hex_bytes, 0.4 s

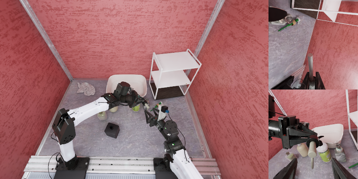R 98 663 373, -49 5 87, 82 37 44, 64. L 53 660 451, 84 49 24, 42 -86 28, 10. Camera 898, 0 77 64, 100 0 0

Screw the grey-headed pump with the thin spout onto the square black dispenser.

7B48069427D57A27BD4D5800800800800800800F40
